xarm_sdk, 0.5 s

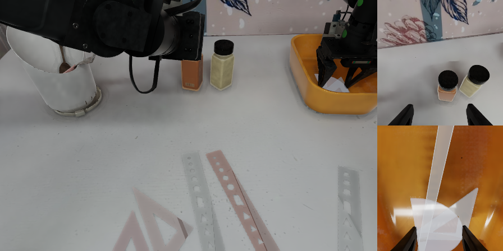R 458 -296 30, 4 1 -100, -5 -100 -1, 55. L 429 46 157, 87 -15 -47, -18 -98 -2, 61. Camera 8 18 360, 70 2 -71, 0 -100 -3
right.set_servo_cartesian([457.8, -295.9, 29.7, -179.2, -2.0, -3.1])
right.set_gripper_position(528)
left.set_servo_cartesian([429.1, 45.5, 157.2, -177.4, -62.1, -12.8])
left.set_gripper_position(584)

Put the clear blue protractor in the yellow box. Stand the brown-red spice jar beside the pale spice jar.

right.set_servo_cartesian([458.2, -297.9, 24.1, -179.5, -2.7, -3.6])
right.set_gripper_position(652)
left.set_servo_cartesian([427.7, 45.3, 172.4, -181.4, -64.7, -8.7])
left.set_gripper_position(586)
